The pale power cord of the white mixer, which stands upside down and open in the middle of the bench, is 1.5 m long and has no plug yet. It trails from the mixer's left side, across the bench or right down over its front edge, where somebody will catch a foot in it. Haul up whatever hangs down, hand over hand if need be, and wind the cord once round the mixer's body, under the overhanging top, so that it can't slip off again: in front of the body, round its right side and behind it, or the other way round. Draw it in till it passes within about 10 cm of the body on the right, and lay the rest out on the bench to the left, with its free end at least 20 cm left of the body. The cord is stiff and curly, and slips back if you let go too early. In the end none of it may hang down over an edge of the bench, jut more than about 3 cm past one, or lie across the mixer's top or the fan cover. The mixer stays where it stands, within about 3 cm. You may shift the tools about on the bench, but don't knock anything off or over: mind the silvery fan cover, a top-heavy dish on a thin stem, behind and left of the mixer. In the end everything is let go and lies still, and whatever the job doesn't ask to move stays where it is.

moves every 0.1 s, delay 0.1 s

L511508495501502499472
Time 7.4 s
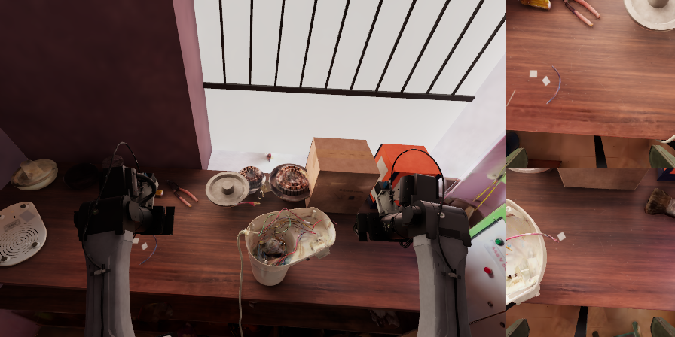C546 R587650338499590544600501501092 L438648339498587548600501503092

L521516490503504498472
L538525480505507497487
L550528474508508496500
L557531470509509494500
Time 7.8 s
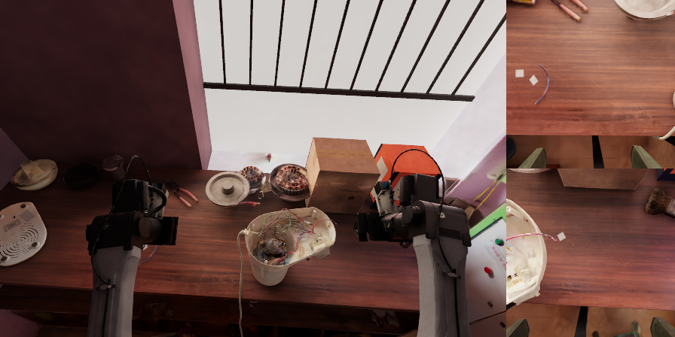C546 R587650338499590544600501501092 L446656335503586550600499496065

L555534470508507494500
L552538471507506494500
L550541474506504494500
L544546478506503494500
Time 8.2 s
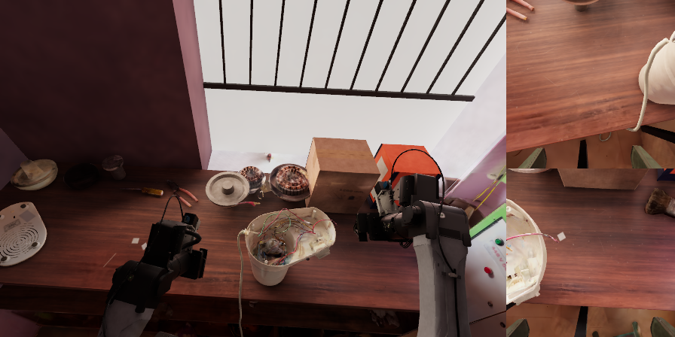C546 R587650338499590544600501501092 L468668323518580557597495477065

L539549482507501493500
L532557487506501494500
L528561492506501494500
L523564496507502495500
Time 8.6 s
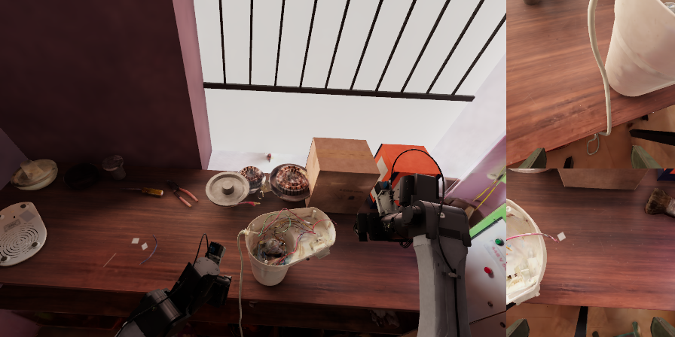C546 R587650338499590544600501501092 L484685316532573561593489465065

L521566497507503496500
L515557497505503498500
L511548497503503500500
L504529498
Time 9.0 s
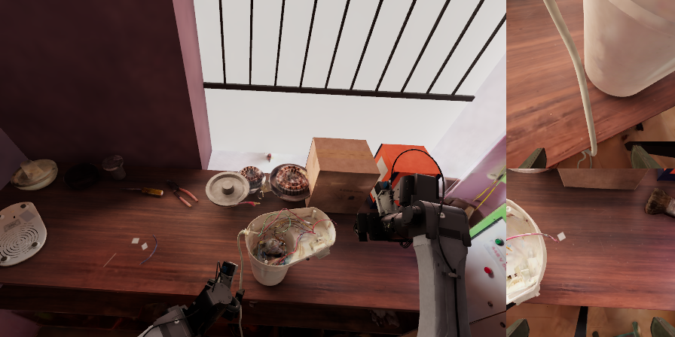C546 R587650338499590544600501501092 L493705316541565564589485458065

L499516498
L499504500
hold
hold
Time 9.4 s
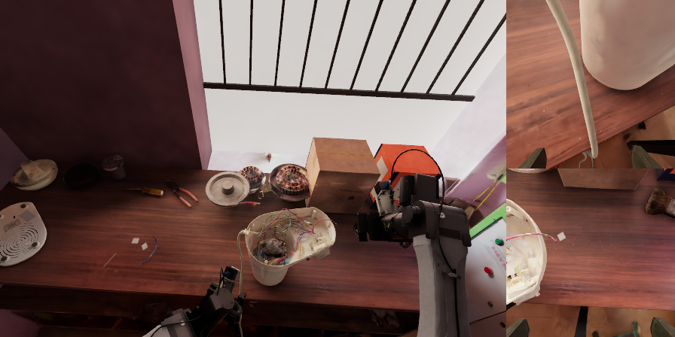C546 R587650338499590544600501501092 L494711315541565564589487457065

hold
hold
hold
L502507503
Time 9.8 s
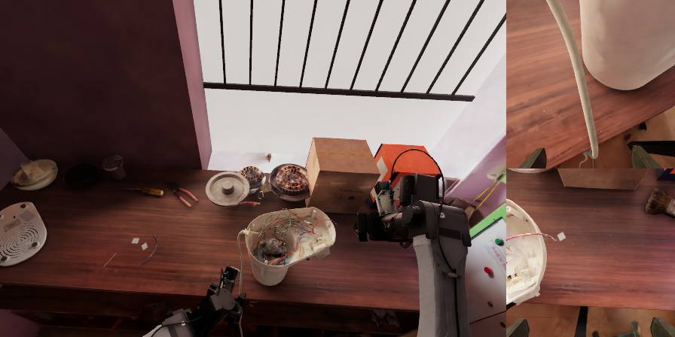C546 R587650338499590544600501501092 L494711315541565564589487457065

L505512506
L506524510
L507532513
L505533510498500503500
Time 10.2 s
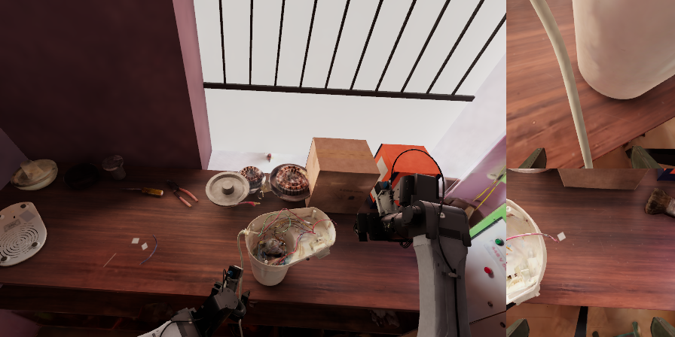C546 R587650338499590544600501501092 L497714318542562566589485457065

L502530507497501504500
L500517503498501503500
L500507502
hold
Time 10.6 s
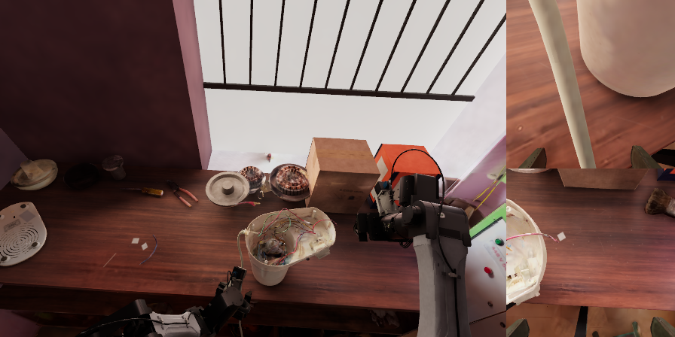C546 R587650338499590544600501501092 L498724320539565565590488458065

L501499502
L501499502
L501499501
L501499501
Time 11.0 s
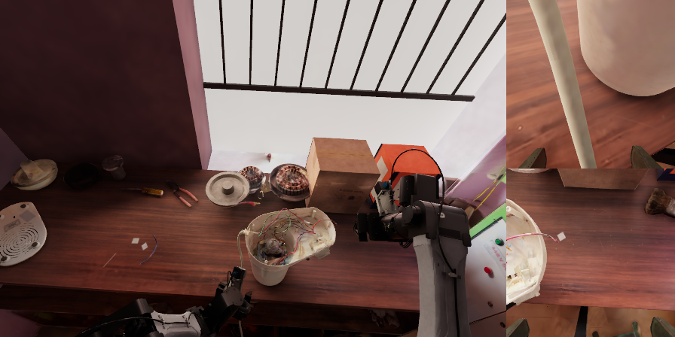C546 R587650338499590544600501501092 L498724320539566565590488458065

L501499501
hold
L501499501
hold
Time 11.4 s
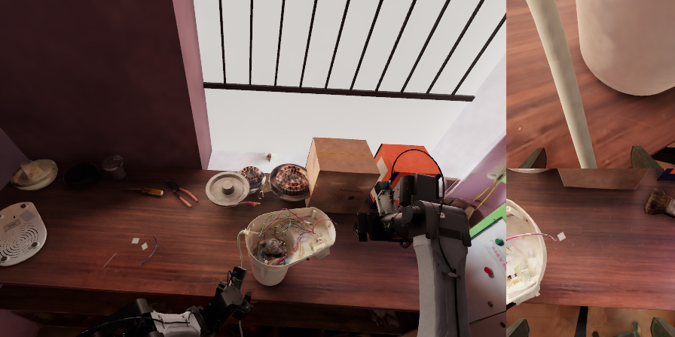C546 R587650338499590544600501501092 L498724320539566564590488457065

hold
hold
L500499501500500500460
L500499501500500500460
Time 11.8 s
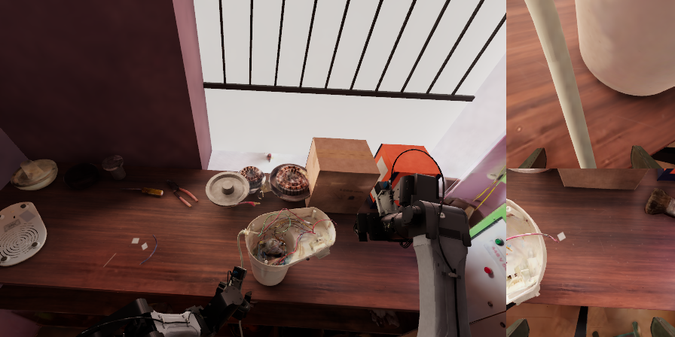C546 R587650338499590544600501501092 L498724320540566564590488457055

L501498501500500500460
L501498500500500500474
L501498501501500500488
L500497502501500500495
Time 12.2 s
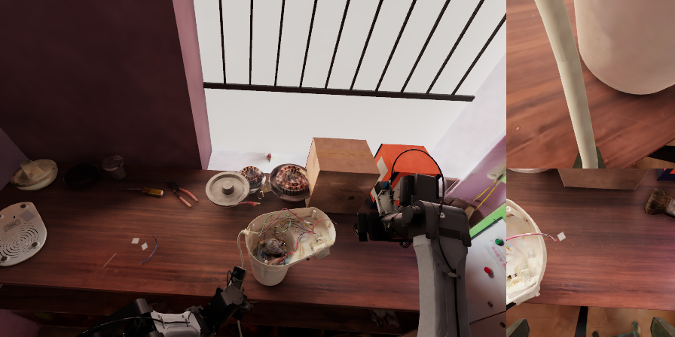C546 R587650338499590544600501501092 L498724320540566563589487457005

L500498502501500500495
L501498502501500500495
L501498502
L501498502
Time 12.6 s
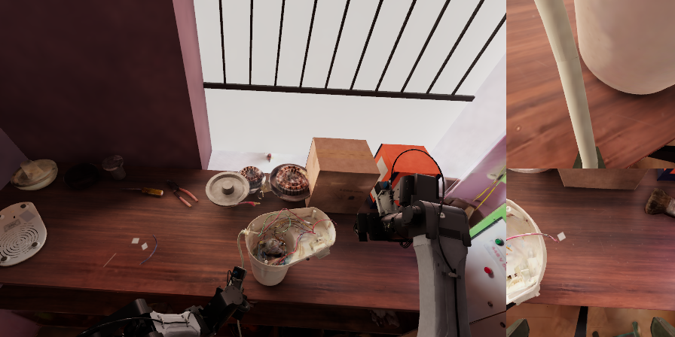C546 R587650338499590544600501501092 L498724320540566563589488457005

L501498502
L501498502
L501498502
L501498502
L501498502
L500498501
L500499501
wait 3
R493508491502494501463 L498492497
R486516481505489502463 L496485494499501501495
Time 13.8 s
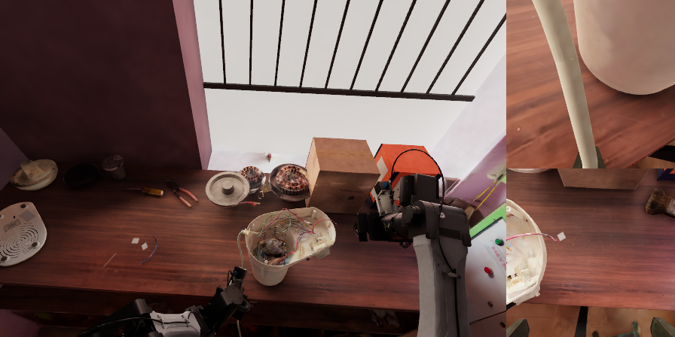C546 R587651337499590544600501501083 L498724320540566563589488456005

R474526466509480503483 L493475488499503502495
R466528456513473504500 L494468484499505502495
R460532452514470505500 L496461483500506500495
R456534455514468505500 L499458483500507500495
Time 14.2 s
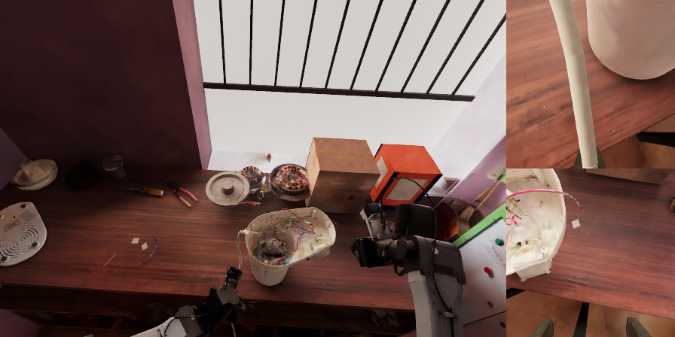C546 R579661326489586549598503518056 L492717316535571561590493456005

R451536461513467506500 L501457482499508499495
R447536466513467506500 L501456483499508500495
R440535471512468507500 L501456485499508500495
R438536473510471507500 L501454487499508500495
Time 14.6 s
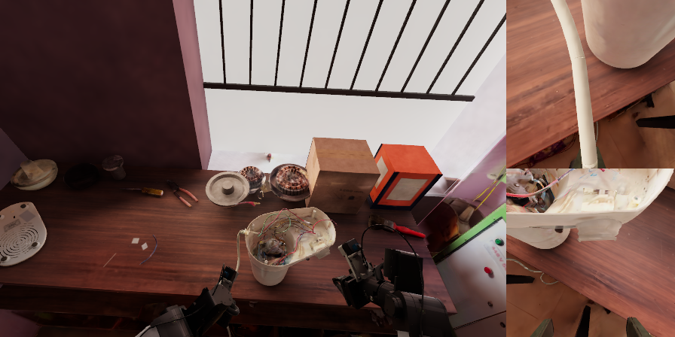C546 R564674313468578555587501549056 L488704310536574557587495452005

R440536475507477508500 L501455490499508501495
R446539478503484507500 L501455492499508501495
R451542483501490505500 L502456495498509501495
R454544487500493504500 L501458498497509503495
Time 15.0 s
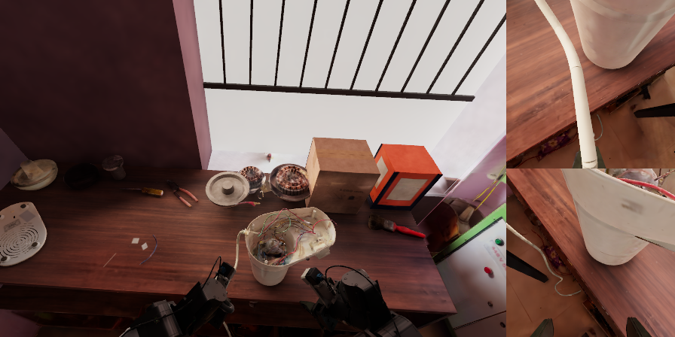C546 R540686305442568545561499579056 L486689307536576553585497447005

R458546488501495503500 L502459499496510503495
R459550488500494502500 L504458500496510503495
R463554486500493500500 L505457500497511502495
R466554485500492499500 L506456500497511502495
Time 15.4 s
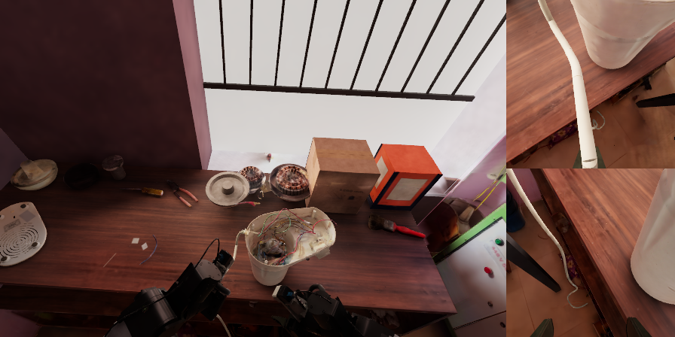C546 R521700300430561537547501588056 L483676308533581549583500444005

R470551484500491499500 L506461499498511500495
R473550484500491499500 L507465498499510499495
R476548484500492498500 L508477496499509497495
R479547484500492497500 L509483495501507495495
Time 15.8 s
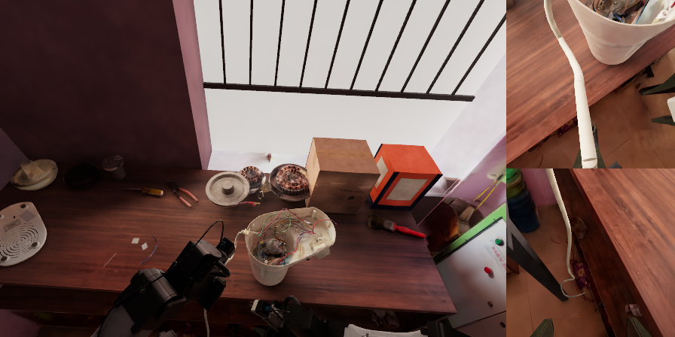C546 R507715296423556529536501593056 L482667309529585544580503440005

R481542485500493498500 L509488494500506495495
R482538487500493498500 L509489494500505495495
R489524491500495498500 L509489494500505495495
R491508496501497500500 L509489494501505494495
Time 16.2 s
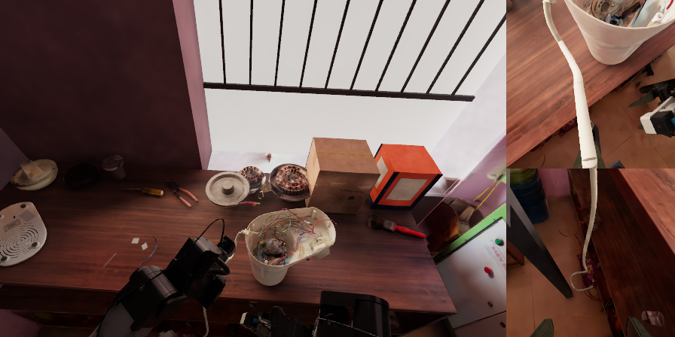C546 R501729291422559523529501596056 L483666309530585543579503439005

R491496498501498503500 L507491495501504495495
R492495498501498503500 L505494496500503496495
R492496498501498502500 L503494497501502497495
R493496498 L502496498
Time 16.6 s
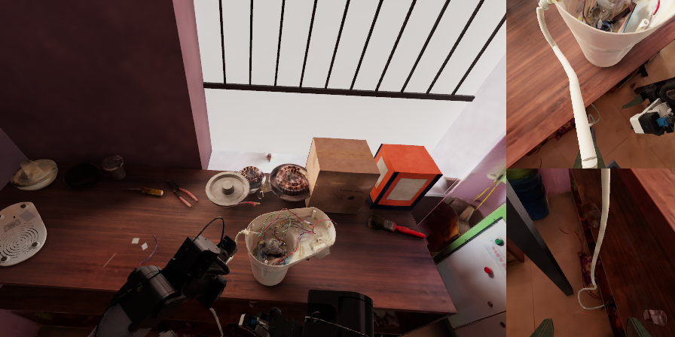C546 R501731291422559522528501596056 L484664309533585542577501437005

R494497498 L501497499
R497498498 L501498499
R498499499
hold
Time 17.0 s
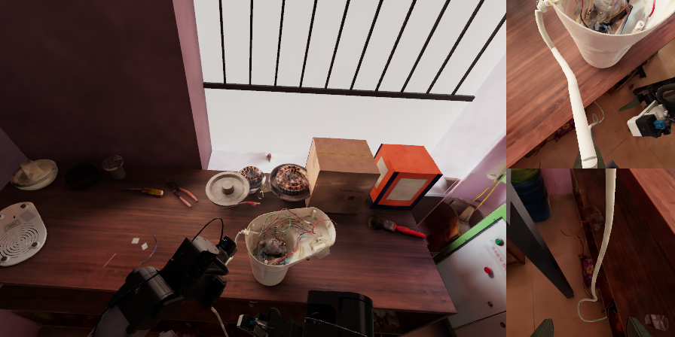C546 R499730291421558522527501596056 L484664308535584542577500436005

hold
hold
hold
hold
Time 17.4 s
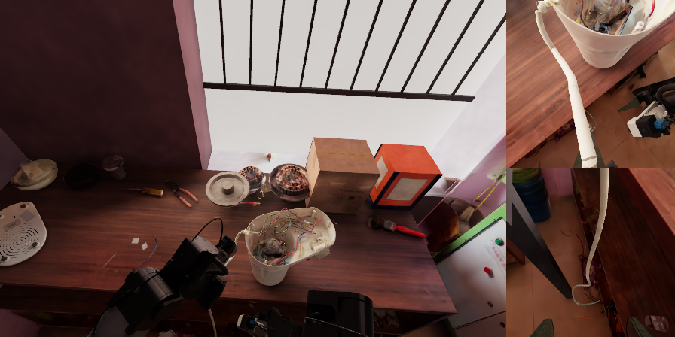C546 R499730291421558521527500596056 L484663308535584542577500436005

hold
hold
hold
hold
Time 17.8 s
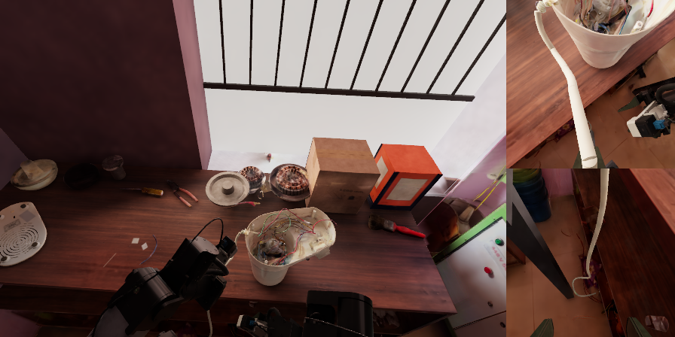C546 R499730291421558521526500596056 L484663308535584542577500436005

hold
hold
hold
hold
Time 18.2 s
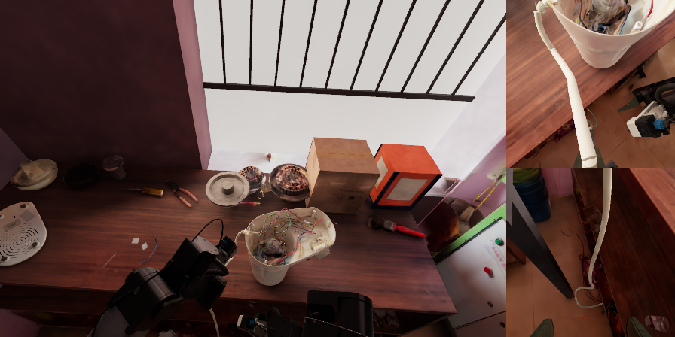C546 R499730291421558521526500596056 L484663308535584542577500436005

hold
hold
hold
hold
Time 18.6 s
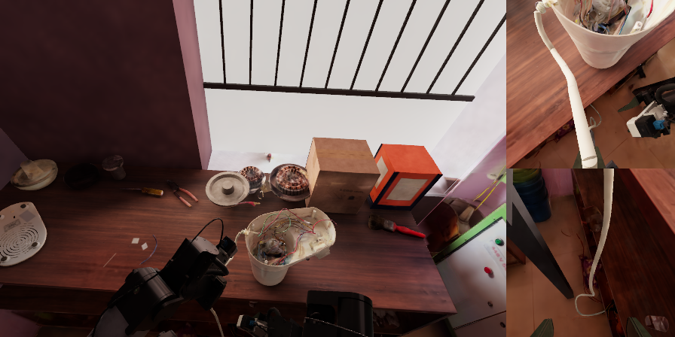C546 R499730291421558521526500596056 L484663308535584542577500436005

hold
hold
hold
hold
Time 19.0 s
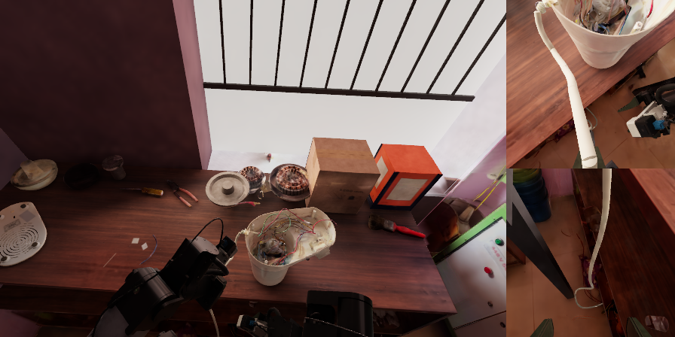C546 R499730291421558521526500596056 L484663308535584542577500436005

hold
hold
hold
hold
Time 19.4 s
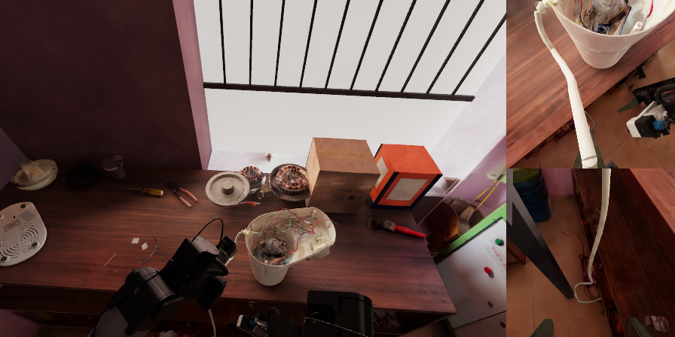C546 R499730291421558521526500596056 L484663308535584542577500436005

hold
hold
hold
hold
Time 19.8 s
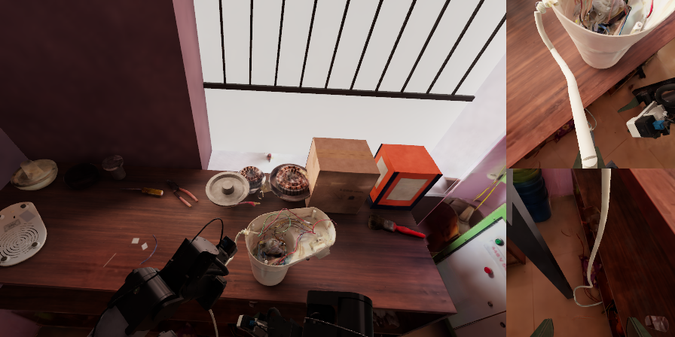C546 R499730291421558521526500596056 L484663308535584542577500436005

hold
hold
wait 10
R495502501497504503500
R490504503494508506500
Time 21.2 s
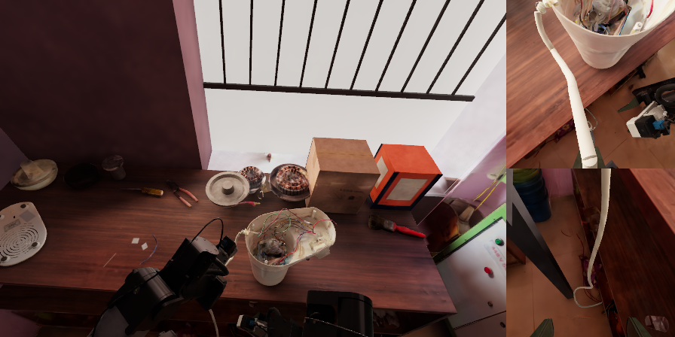C546 R499729291421557521526501596056 L484663308535584542577500436005

R484511504488515509500
R480514507484521511500
R475518511481526512500
R473519514480528513500
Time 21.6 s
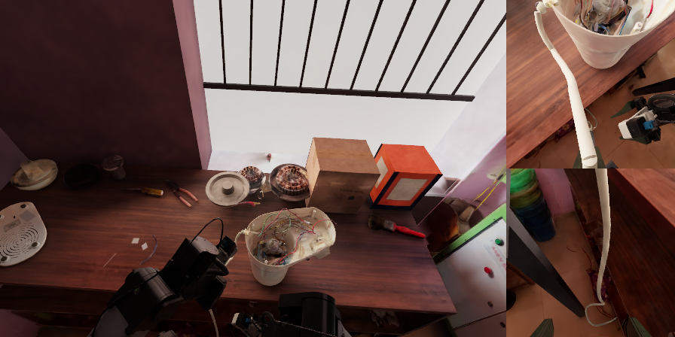C546 R491732291416549524535514593056 L484663308535584542577500436005

R470521517482526511500
R469524519485522509500
R471528521491516506500
R475535520495511501500
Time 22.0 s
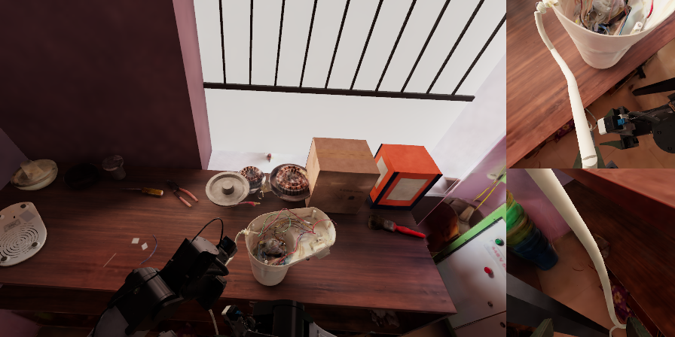C546 R478739295416542534550534580056 L484663308535584542577500436005

R483534517497507499500
R487528516499505498500
R496518514499505498500
R501510511500504498500
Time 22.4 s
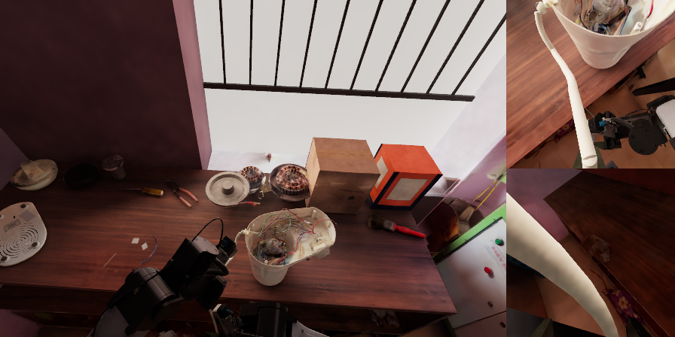C546 R470748298417542536552537577056 L484663308535584542577500436005

R505506508500503498500
R506506508500503498500
R506506508500503498500
R506505507500503498500
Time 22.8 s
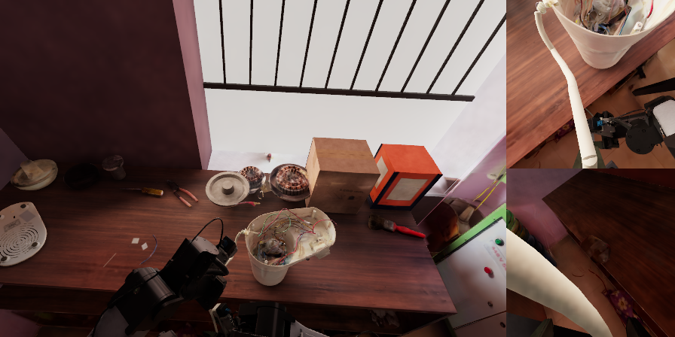C546 R470749298417542537553537577056 L484663308535584542577500436005

R504503506500503498500
R503502504
R503501503
R501500503
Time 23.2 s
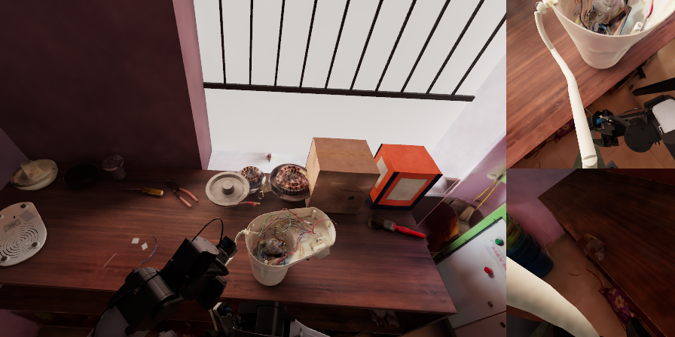C546 R470750299418543538554536576056 L484663308535584542577500436005

R501500502
hold
hold
R500499499500500500460
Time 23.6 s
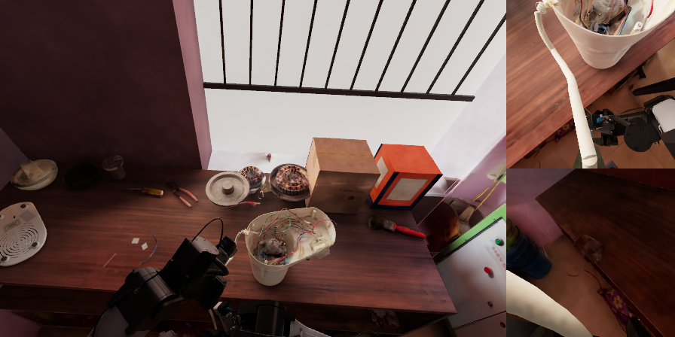C546 R471750300419544539555536575056 L484663308535584542577500436005

R500499499500500500460
R500499499500499500465
R500499499500499500483
R500499499500499500494
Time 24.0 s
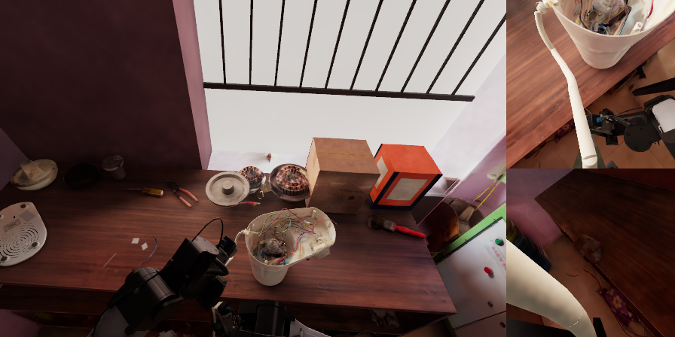C546 R471750300419544539556536575006 L484663308535584542577500436005

R499499499500499500494
R500499499500499500494
hold
hold
